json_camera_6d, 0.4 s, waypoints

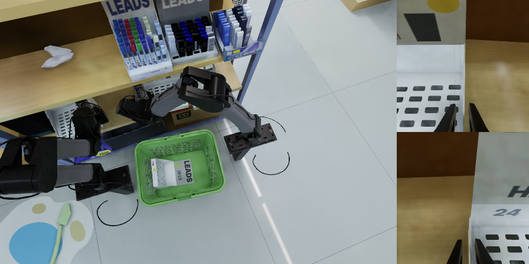R -241 -171 906, -23 -66 71, 97 -25 8, 17. L -441 -100 871, -34 -63 70, 93 -36 12, 17. Camera 1168, 0 -35 -94
{"right": {"position": [-0.241, -0.171, 0.906], "rotation": [-0.128, -0.708, -0.695, 0.966, -0.249, 0.076], "gripper": 0.017}, "left": {"position": [-0.441, -0.100, 0.871], "rotation": [-0.173, -0.693, -0.700, 0.926, -0.357, 0.124], "gripper": 0.017}}

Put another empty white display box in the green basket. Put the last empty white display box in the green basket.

{"right": {"position": [-0.241, -0.171, 0.906], "rotation": [-0.129, -0.707, -0.695, 0.965, -0.250, 0.075], "gripper": 0.001}, "left": {"position": [-0.441, -0.101, 0.871], "rotation": [-0.173, -0.692, -0.701, 0.927, -0.355, 0.121], "gripper": 0.002}}
